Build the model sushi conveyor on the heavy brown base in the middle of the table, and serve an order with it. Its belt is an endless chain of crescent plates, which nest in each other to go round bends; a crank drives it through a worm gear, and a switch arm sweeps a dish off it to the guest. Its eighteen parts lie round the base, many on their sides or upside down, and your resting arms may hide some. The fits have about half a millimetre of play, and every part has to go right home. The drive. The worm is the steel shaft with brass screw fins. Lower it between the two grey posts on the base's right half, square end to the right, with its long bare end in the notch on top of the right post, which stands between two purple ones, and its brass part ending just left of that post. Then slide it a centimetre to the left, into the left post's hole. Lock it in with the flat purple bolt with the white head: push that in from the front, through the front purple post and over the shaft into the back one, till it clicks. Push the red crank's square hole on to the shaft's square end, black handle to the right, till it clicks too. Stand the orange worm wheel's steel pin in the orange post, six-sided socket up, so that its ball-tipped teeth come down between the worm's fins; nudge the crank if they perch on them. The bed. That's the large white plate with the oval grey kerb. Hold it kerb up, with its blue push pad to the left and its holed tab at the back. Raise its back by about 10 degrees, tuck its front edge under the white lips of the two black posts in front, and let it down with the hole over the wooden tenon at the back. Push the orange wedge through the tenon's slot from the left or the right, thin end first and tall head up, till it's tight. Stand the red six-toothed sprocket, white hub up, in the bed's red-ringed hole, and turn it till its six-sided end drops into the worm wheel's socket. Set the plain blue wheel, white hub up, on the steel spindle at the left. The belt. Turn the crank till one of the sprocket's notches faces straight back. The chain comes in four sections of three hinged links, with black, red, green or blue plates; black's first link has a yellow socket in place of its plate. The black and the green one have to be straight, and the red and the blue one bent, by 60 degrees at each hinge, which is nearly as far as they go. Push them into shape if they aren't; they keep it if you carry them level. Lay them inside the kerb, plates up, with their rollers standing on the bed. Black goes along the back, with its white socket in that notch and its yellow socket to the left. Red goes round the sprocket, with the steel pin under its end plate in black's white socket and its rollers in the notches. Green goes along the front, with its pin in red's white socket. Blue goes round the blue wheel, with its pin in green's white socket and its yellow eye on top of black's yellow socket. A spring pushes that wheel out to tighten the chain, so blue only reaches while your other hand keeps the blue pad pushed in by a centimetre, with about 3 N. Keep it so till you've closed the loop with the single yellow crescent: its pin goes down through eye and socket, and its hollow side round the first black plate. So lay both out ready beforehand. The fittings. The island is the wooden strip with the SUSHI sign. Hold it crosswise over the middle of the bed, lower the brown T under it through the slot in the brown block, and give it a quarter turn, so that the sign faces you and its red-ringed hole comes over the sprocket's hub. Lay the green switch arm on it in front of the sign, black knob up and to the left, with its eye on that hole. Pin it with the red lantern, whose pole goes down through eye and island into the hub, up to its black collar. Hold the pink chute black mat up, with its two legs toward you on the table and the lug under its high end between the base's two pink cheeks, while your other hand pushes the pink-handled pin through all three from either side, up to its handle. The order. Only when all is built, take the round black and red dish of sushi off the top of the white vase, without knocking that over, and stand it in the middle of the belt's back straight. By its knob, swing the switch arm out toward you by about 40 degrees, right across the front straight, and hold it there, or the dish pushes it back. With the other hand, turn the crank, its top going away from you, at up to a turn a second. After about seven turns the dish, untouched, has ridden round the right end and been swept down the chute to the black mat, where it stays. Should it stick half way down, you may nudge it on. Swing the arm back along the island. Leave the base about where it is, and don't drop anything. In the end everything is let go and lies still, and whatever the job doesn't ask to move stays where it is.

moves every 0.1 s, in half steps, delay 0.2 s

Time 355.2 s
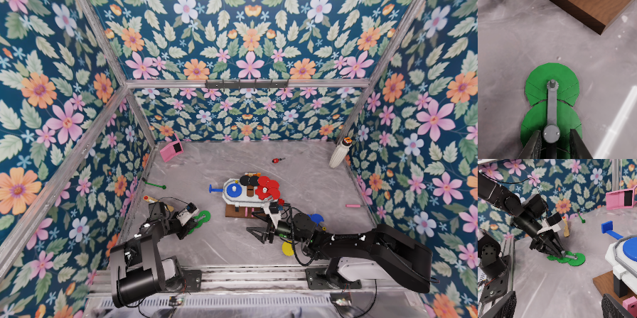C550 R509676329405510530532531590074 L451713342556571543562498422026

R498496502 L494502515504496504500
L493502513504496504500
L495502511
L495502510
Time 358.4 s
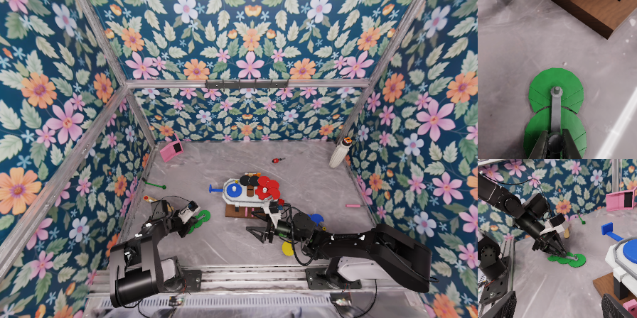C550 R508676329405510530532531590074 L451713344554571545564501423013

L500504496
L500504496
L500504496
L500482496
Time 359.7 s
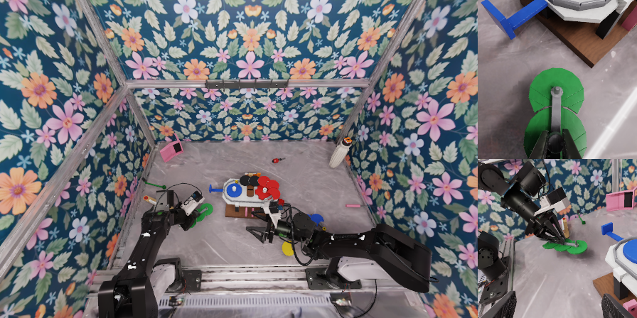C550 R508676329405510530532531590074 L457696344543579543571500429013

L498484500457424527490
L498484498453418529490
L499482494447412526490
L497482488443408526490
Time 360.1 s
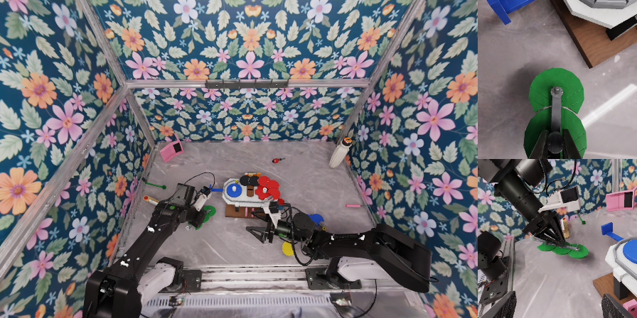C550 R508676329405510530532531590074 L463694344523592533587496450013

L502480480437406521490
L505480472432406517490
L510478463429406508490
L515476455425408502490
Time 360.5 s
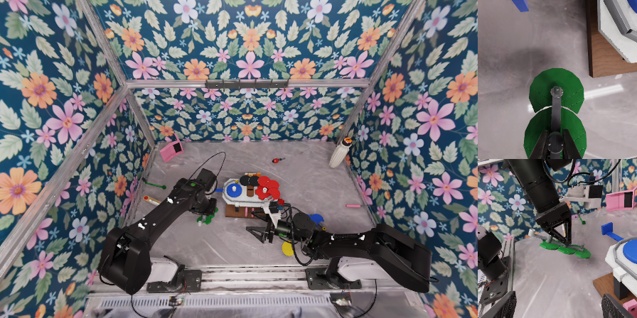C550 R508676329405510530532531590074 L468692346506599511599495490013

L520472448422410492490
L524470446421412485490
L526468448422412475490
L534464449423412467490
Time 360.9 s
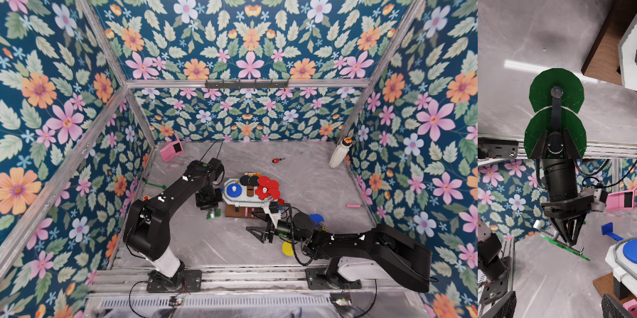C550 R508676329405510530532531590074 L473689345512598482594494534013

L542462450428414458490
L547458455431416452490
L549462457437418447490
L550458463444420442490
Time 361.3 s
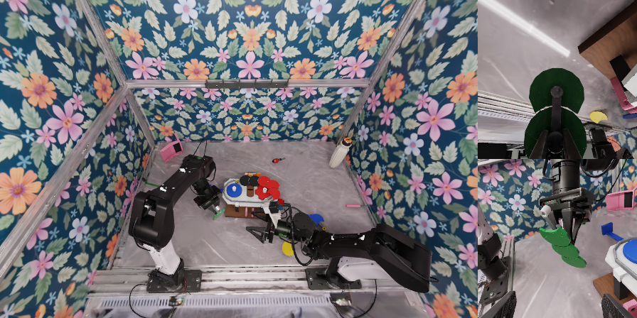C550 R508676329405510530532531590074 L478687341541584466570494571013

R485502504 L549454475460428445490
R469502509 L545448489472438447490
R454504513 L538454498480452458490
R446500512 L528462503484462466490
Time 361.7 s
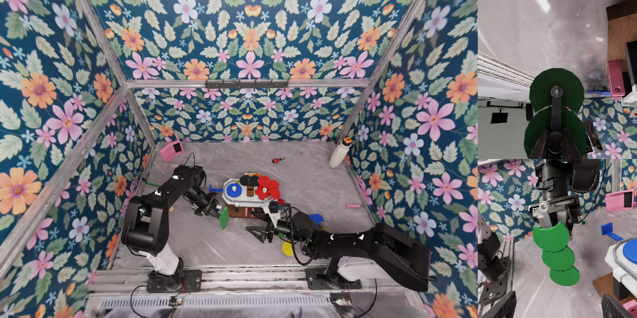C550 R507676330405510530532531590074 L484685335571563470540499592013

R457496511 L518470504488476477490
R465494508 L510476503490484485490
R481492504 L504478500491490489490
R490496501 L500482496493494491490
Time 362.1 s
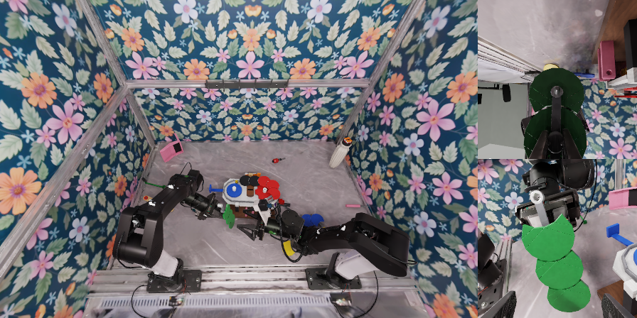C550 R499677332405511530532531590074 L487683336581554478527498596013

R496498498 L499484492493494493490
R498500496 L497484492493496493490
R498502496 L497484492492496495490
R498502496 L497484492492496495490
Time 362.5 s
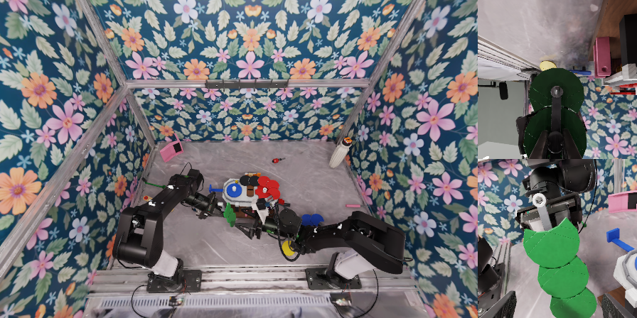C550 R498677333405510531532530590074 L488682337582553479526498597013

R498500496 L497484492492496495490
R498502496 L497484492492496495490
R498502496 L497484492492496495490
R498502496 L497484492492496495490
R498502496 L497486490492496495490
R498502496 L497488490494498497490
R498502496 L499492492
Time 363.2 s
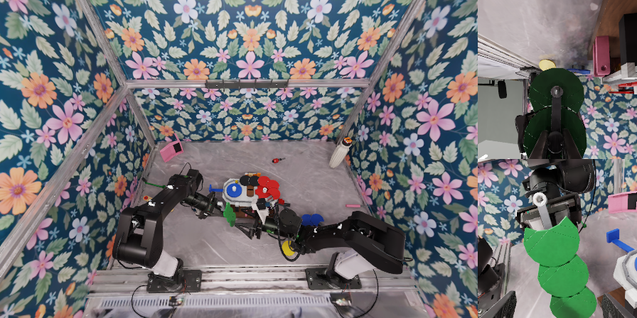C550 R498676333405509531532530590074 L488681337583551479525499597013

R498502496 L499496494
R498502496 L498498496
L500498496
L500498496
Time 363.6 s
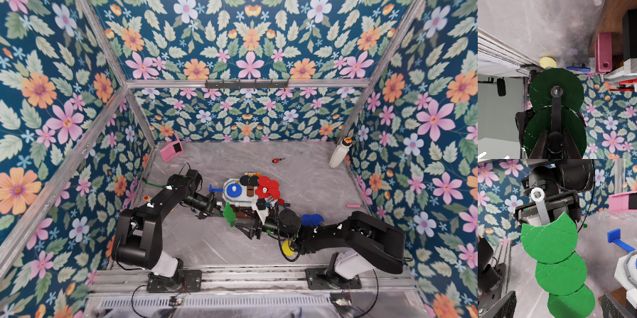C550 R498676332405509530532530590074 L487681336583551479524500597013

L500498496
L500498496
L500498496
L500498496
L500498496
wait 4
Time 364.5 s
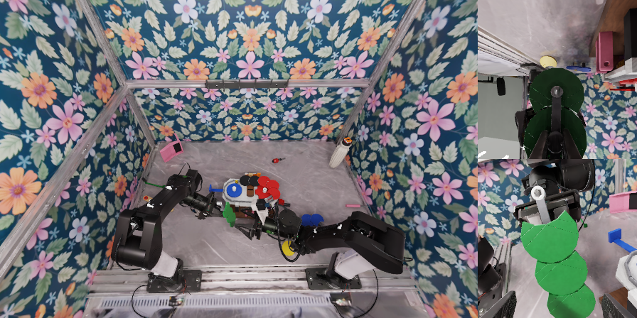C550 R498676332405509530532530590074 L487680336584551479524500597013

hold
R485504506500498502500
R469508511
R458506514
R458494514
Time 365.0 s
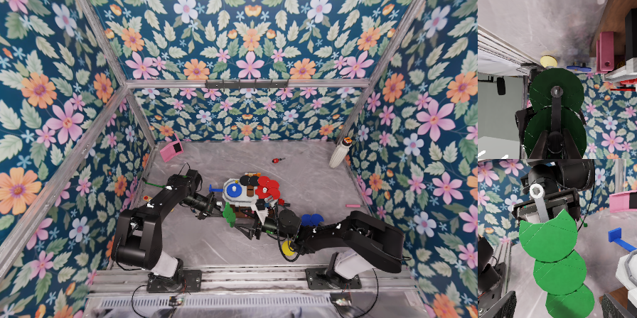C550 R496679333405511530532531590074 L487680336584551479524501597013

R464484514501500506500
R470484513501500506500
R481490508
R491494505
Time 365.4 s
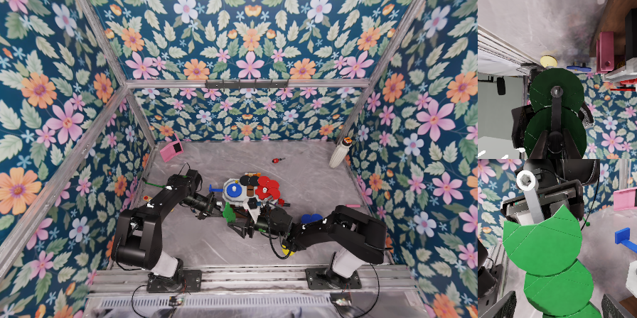C550 R490679335405510529531531590074 L487680336584551479524501597013

R496494502
R498492502
R498492502
R498492502
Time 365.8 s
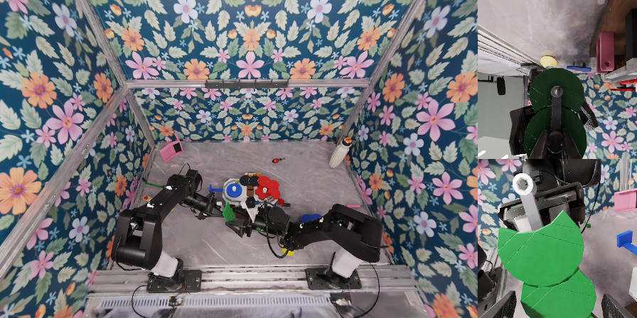C550 R489679335405510529530531590074 L487680336584551479524501597013

R498492502
R498492502
R498492502
R498494502
R500496502
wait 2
R500498500500500500494
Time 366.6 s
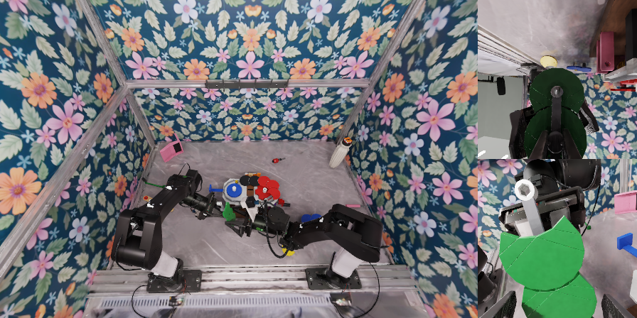C550 R489678335405509529530531590074 L487680336584551479524501597013

R500498500500500500494
R500498500500500500488
R500498500500500500488
R500498500500500500488
R500498500500500500488
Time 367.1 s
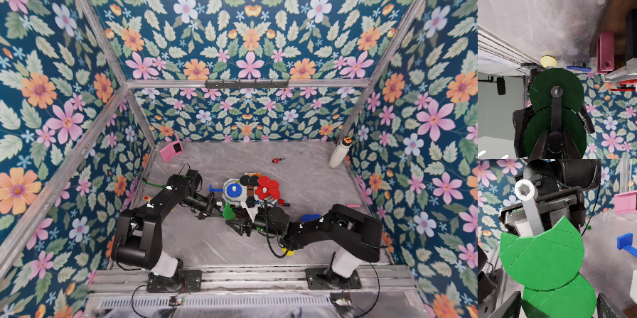C550 R489678335405509529530531590059 L487680336584550479524501597013

R500498500500500500494
R500498500500500500494
R500498500500500500494
R500500502500500500504
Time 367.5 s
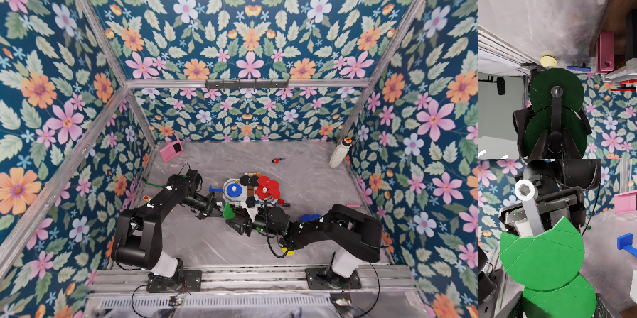C550 R489678335405509529530531590059 L487680336584550479524501597013

hold
hold
L500500500500500500519
L500500500500500500519
L498500500500500500516
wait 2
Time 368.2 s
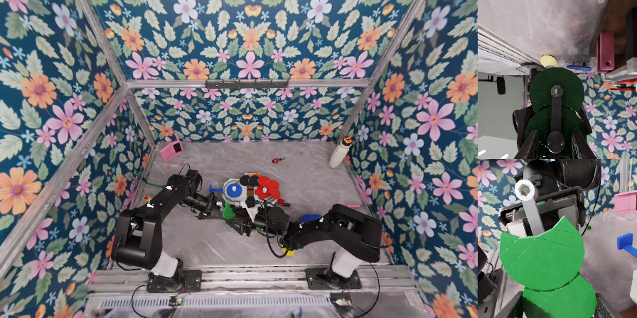C550 R489678335405509529530531590059 L488680336584550479524501597031

hold
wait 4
L487494505
L475488507
L460478512
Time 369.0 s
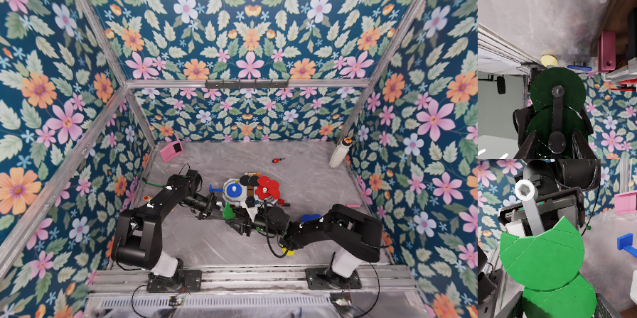C550 R489678335405509529530531590059 L487680335584550478524501597031

L454472515
L459478512
L463484504496506502500
L470494497507512509500
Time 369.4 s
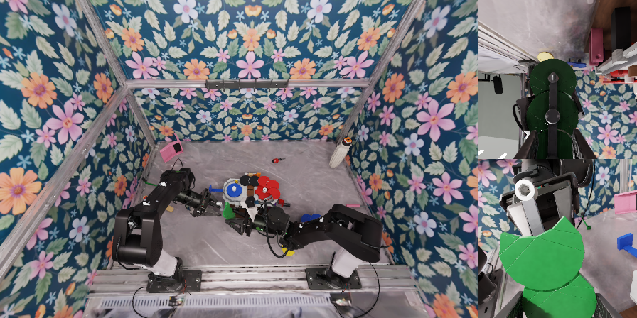C550 R489678335405509529530531590059 L481675339585549482521499598031

L472498495521516512500
R506496503499500494500 L468502497542524521500
R509492507497498488500 L460500502559530527500
R515486512496498479500 L447498510578538537500
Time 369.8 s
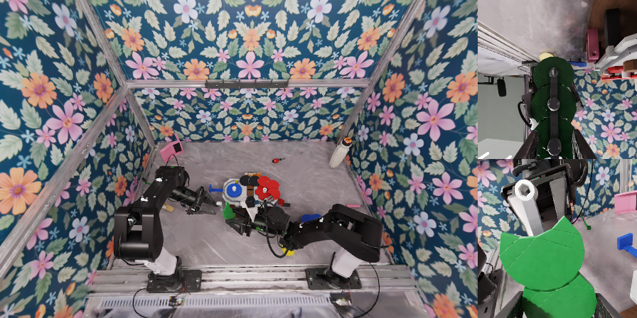C550 R489678335405509529530532590059 L477674338583553481527493596031

R519474514498496478500 L438500519590544544500
R521476510497492472500 L426504530597550555500
R525492507494490465500 L417506543600552561500
R528504505490490461500 L407504556601554567500
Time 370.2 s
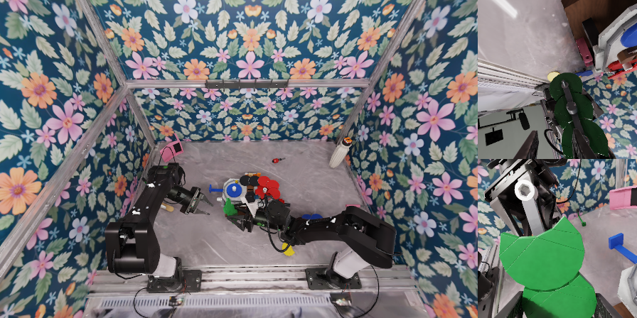C550 R491674339406517530533530589059 L470672338570571491547463580031

R530510501490490459500 L400500566601552573500
R532512499489490457500 L393492573598552579500
R534510500489488457500 L389484576595550585500
R536506502489488455500 L390482572585544588500
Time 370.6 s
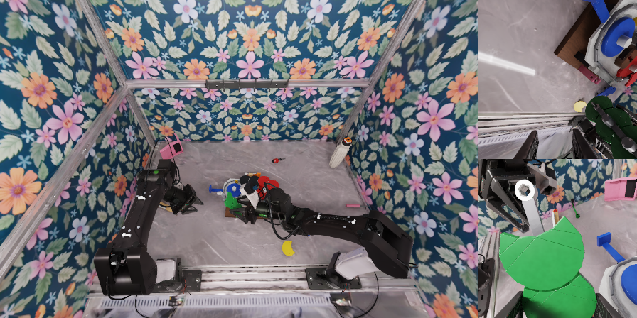C550 R494671343410533527537528589059 L458672342547587514576452544031

R540504502491488455500 L392480569577538587500
R542506499489488453500 L403476564566528580500
R545514497488488448500 L409472561556522573500
R548524499486486444500 L426472554546516561500
